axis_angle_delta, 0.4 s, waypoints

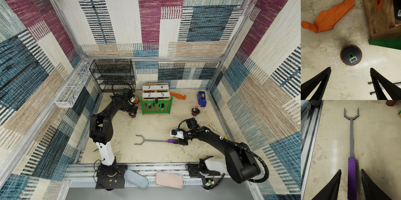R 186 -132 54, 4 69 -72, 100 -7 -2, 46. L 411 210 109, 24 -8 -97, -31 -95 0, 90. Camera -124 30 897, 64 1 -77, -1 -100 -2

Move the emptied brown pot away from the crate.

right rotation: 0.71 0.66 0.24 0.1; gripper: 4.6
left position: 1.8 -0.8 -4.7; rotation: -0.05 -0.06 1.00 8.6; gripper: 9.1
